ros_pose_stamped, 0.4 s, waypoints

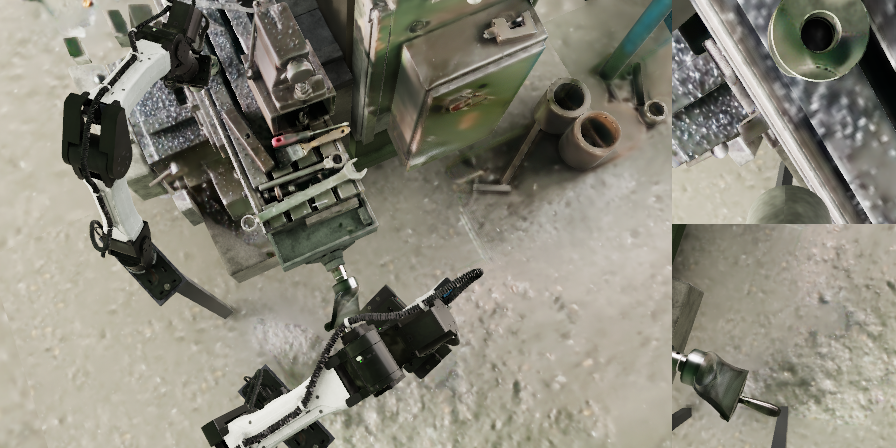R 276 -276 305, 46 1 -89, 0 -100 -2, 94. L 358 439 84, 17 20 -97, 62 -78 -5, 32. Camera 122 -257 1290, 18 18 -97, 71 -70 0
right_pose: {position: {x: 0.2755, y: -0.2758, z: 0.3050}, orientation: {x: -0.972, y: 0.004, z: -0.234, w: 0.007}}
right_gripper: {position: 0.0940}
left_pose: {position: {x: 0.3579, y: 0.4395, z: 0.0844}, orientation: {x: -0.938, y: -0.322, z: -0.112, w: 0.068}}
left_gripper: {position: 0.0321}

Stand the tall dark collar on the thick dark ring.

right_pose: {position: {x: 0.2755, y: -0.2758, z: 0.3052}, orientation: {x: -0.972, y: 0.004, z: -0.234, w: 0.007}}
left_pose: {position: {x: 0.3820, y: 0.4469, z: 0.0932}, orientation: {x: -0.949, y: -0.278, z: -0.141, w: 0.040}}
left_gripper: {position: 0.0212}
